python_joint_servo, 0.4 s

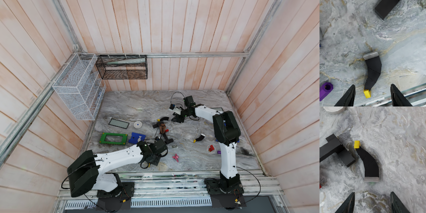R joints 19 125 87 -22 -33 -44, 453 -53 44, 22 66 -72, 95 -31 1, 51. L joints -60 78 46 -46 -10 -35, 153 98 56, 24 -9 -97, -40 -92 -2, 52. Camera -117 59 880, 63 -1 -78, -2 -100 0
right.servo_j([0.331, 2.174, 1.523, -0.388, -0.574, -0.771])
right.gripper.move(0.051)
left.servo_j([-1.039, 1.369, 0.808, -0.805, -0.168, -0.615])
left.gripper.move(0.052)

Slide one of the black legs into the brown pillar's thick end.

right.servo_j([0.355, 2.229, 1.542, -0.349, -0.564, -0.745])
right.gripper.move(0.052)
